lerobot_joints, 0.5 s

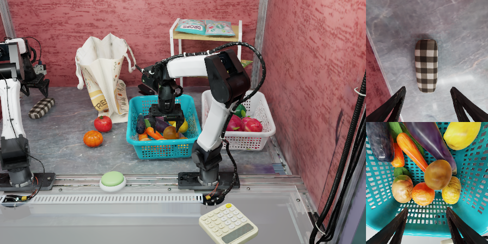R joints 43 72 54 -66 1 38, 163 -162 112, 10 4 -99, 9 -100 -4, 74. L joints 15 132 120 -67 6 24, 484 411 95, 21 -5 -98, -18 -98 1, 85. Camera -861 -207 761, 86 -1 -52, -1 -100 0
{"right_j1.pos": 43.4, "right_j2.pos": 72.0, "right_j3.pos": 53.6, "right_j4.pos": -65.6, "right_j5.pos": 1.2, "right_j6.pos": 37.9, "right_grip.pos": 76, "left_j1.pos": 15.2, "left_j2.pos": 131.5, "left_j3.pos": 120.1, "left_j4.pos": -66.8, "left_j5.pos": 5.5, "left_j6.pos": 24.4, "left_grip.pos": 88}

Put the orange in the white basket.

{"right_j1.pos": 42.9, "right_j2.pos": 75.2, "right_j3.pos": 40.0, "right_j4.pos": -46.4, "right_j5.pos": -1.8, "right_j6.pos": 39.7, "right_grip.pos": 74, "left_j1.pos": 15.2, "left_j2.pos": 131.5, "left_j3.pos": 120.1, "left_j4.pos": -66.8, "left_j5.pos": 5.5, "left_j6.pos": 24.4, "left_grip.pos": 88}
